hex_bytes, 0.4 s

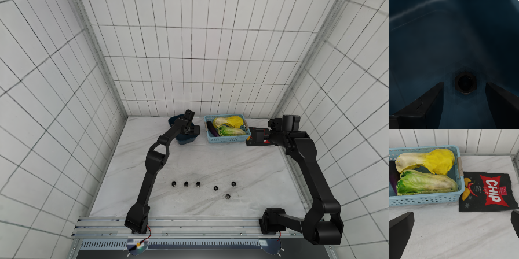R 371 588 494, 0 64 77, 100 -1 1, 86. L -37 832 709, 2 84 54, 100 1 -6, 37. Camera 880, 2 75 66, 100 -2 0

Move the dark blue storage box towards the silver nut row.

80080080080080080000094B7FE6447FA9DA7EA841
